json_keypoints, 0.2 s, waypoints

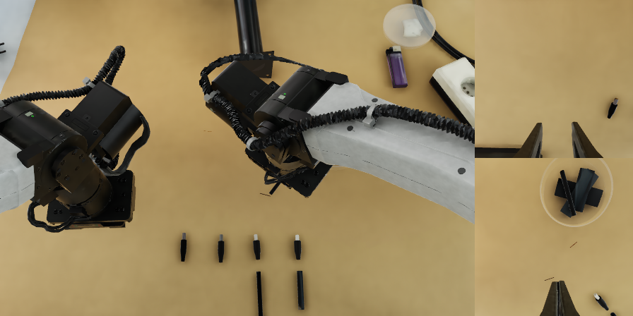R 264 -70 78, 23 -12 -97, -61 -79 -5, 3. L 188 188 75, 1 -1 -100, 4 -100 1, 30. Camera 2 -3 711, 40 2 -92, 1 -100 -1
{"right": {"points": [236.8, -55.4, 193.8, 271.2, -60.8, 78.4, 257.5, -78.6, 77.3]}, "left": {"points": [186.2, 188.5, 195.4, 188.5, 162.7, 75.6, 186.5, 212.7, 75.2]}}

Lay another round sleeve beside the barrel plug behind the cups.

{"right": {"points": [183.8, -24.3, 189.6, 207.6, -24.9, 71.6, 199.1, -43.0, 71.7]}, "left": {"points": [191.9, 256.8, 206.4, 191.4, 232.4, 86.2, 191.2, 283.4, 86.7]}}
